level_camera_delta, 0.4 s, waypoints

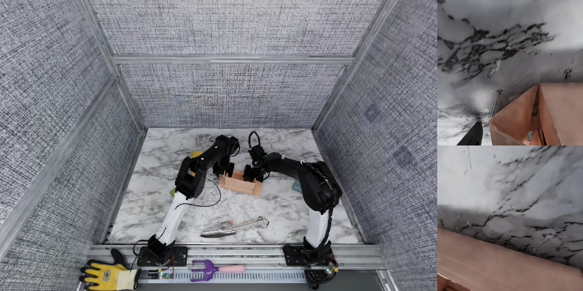R 147 866 478, -36 93 12, 91 37 -18, 0. L 24 862 490, -1 99 -15, 97 -2 -24, 54. Camera 881, 0 77 64, 100 0 0

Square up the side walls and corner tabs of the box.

R508512498499500497500 L492502502500501500499
